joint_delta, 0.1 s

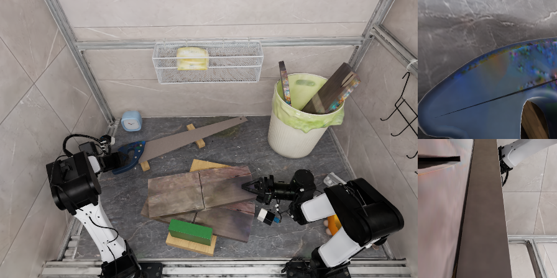R joints 16 93 16 77 -68 -90, 234 -77 169, 10 100 0, 1 0 100, 19. L joints 28 118 66 -2 36 7, 461 438 35, 69 -29 -66, -1 -92 40, 27. Camera -134 34 876, 64 1 -77, 0 -100 -2

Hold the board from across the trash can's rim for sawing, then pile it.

R501501499494491504481 L499502498501489498473
